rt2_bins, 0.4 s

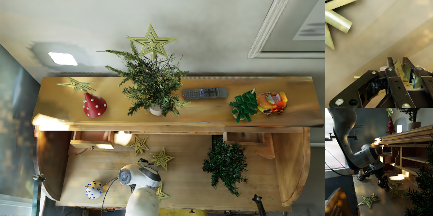R 546 220 30, 34 -22 -91, 56 83 1, 16. Camera 295 53 1413, 40 12 -91, 20 -98 -4

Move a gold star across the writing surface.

0 116 127 123 127 128 112 254
